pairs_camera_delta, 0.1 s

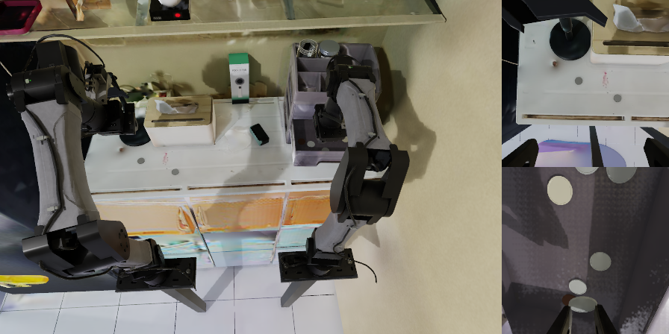R 201 -85 821, -2 39 92, 6 92 -38, 22. L -319 -94 676, -2 9 100, 100 -8 3, 92. Camera 779, 0 -52 -85

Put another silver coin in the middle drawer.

R: position x=+2 y=-8 z=+12 rotation rx=+5.4 ry=-1.4 rz=-0.5 grip=-4 | L: position x=+0 y=+0 z=+0 rotation rx=+0.0 ry=+0.0 rz=+0.0
